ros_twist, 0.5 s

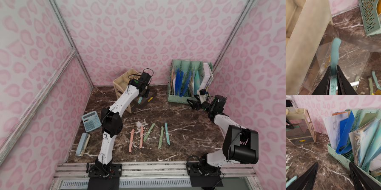R 416 -299 192, 81 53 -27, 54 -84 -2, 75. L 467 65 196, 49 -7 -87, -34 -93 -12, 17. Camera -119 63 884, 64 0 -77, -1 -100 -1

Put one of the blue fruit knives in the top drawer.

right_twist: {linear: {x: 0.000, y: 0.000, z: 0.000}, angular: {x: 0.00, y: 0.00, z: 0.00}}
right_gripper: {position: 0.076}
left_twist: {linear: {x: 0.001, y: 0.000, z: 0.001}, angular: {x: 0.00, y: 0.00, z: 0.00}}
left_gripper: {position: 0.032}
